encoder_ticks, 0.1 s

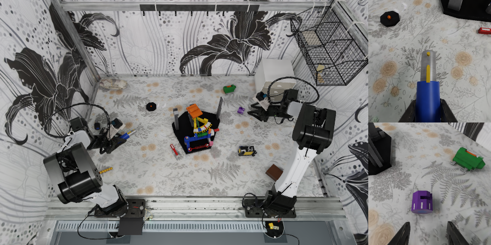R joints -17 126 79 -22 -55 -66, 469 -305 48, 45 72 -53, 86 -51 3, 47. L joints 29 88 45 -38 45 76, 284 332 82, 45 -55 -71, -78 -63 -1, 26. Camera -125 39 903, 52 1 -86, 0 -100 -1
1855,3483,2949,1803,1422,1293,47,2375,3048,2559,1616,2561,2917,26

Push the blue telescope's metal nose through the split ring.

1858,3497,2944,1794,1396,1284,48,2376,3044,2561,1615,2561,2916,0
